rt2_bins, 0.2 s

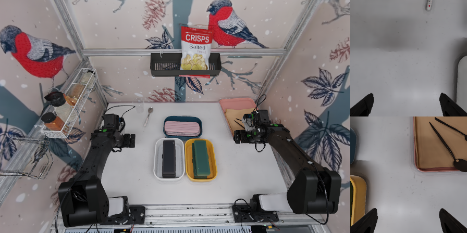R 324 -301 155, 42 5 -91, 3 -100 -4, 88. L 308 329 154, 42 0 -91, 1 -100 1, 91. Camera -128 74 882, 64 -1 -77, -2 -100 1

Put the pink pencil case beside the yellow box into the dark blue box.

0 126 125 128 127 128 128 6 128 128 128 128 128 128 0
